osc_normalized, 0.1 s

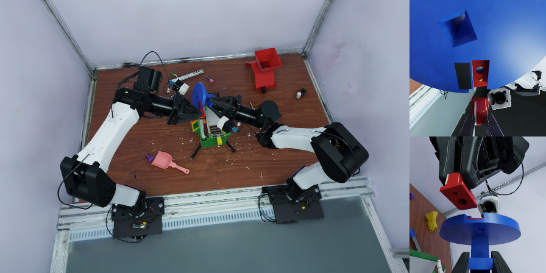R 271 -9 274, 37 91 19, 33 -32 89, 19. L 216 45 295, -14 -92 -37, -1 -37 93, 9. Camera -199 45 936, 46 -2 -89, -9 -100 -2

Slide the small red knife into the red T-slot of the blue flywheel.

[0.000, 0.000, 0.000, 0.000, 0.000, 0.000, 1.00, 0.004, 0.001, -0.007, -0.012, 0.002, 0.009, 1.00]
